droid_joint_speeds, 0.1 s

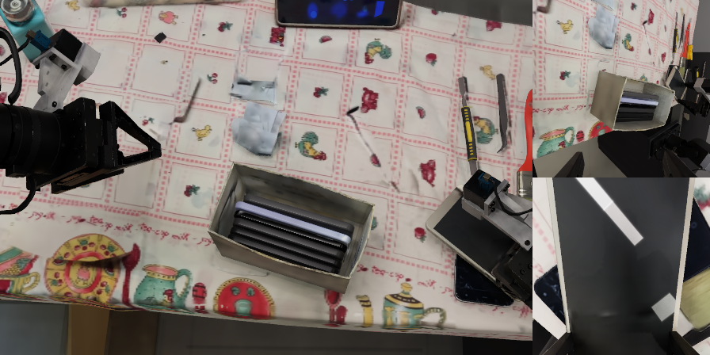R joints -14 75 40 -52 -9 -62, 203 -252 41, 9 14 -99, 75 -66 -2, 66. L joints 12 85 74 -77 41 7, 272 175 193, 16 -63 -76, 2 -76 64, 60. Camera 2 -2 861, 35 5 -94, 2 -100 -5

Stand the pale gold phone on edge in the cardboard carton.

[0.23, 0.10, 0.31, -0.39, -0.16, 0.41, 0.73, -0.10, -0.11, -0.06, 0.08, -0.01, -0.27, 0.37]
